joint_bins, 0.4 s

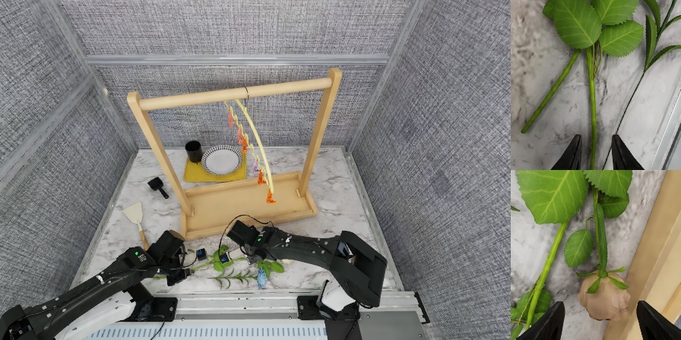R joints 60 88 50 -30 14 -59, 201 -38 56, 40 19 -90, 80 40 44, 70. L joints -38 49 23 -44 10 31, 118 170 36, 16 -36 -92, -95 -33 -3, 29. Camera -119 -60 882, 63 -1 -77, -1 -100 0

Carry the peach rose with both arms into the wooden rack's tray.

125 140 126 142 127 125 193 127 134 118 144 128 128 79
